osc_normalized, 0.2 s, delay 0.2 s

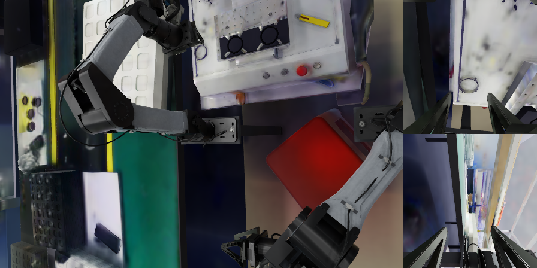R -319 165 49, -2 100 -1, -1 1 100, 76. L 267 276 50, 3 0 -100, 15 -99 0, 64. Camera -16 -183 739, 1 54 -84, -3 -84 -54

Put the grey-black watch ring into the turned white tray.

[0.000, 0.000, 0.000, 0.000, 0.000, 0.000, -0.64, 0.001, -0.002, -0.028, 0.004, 0.007, -0.005, -0.40]
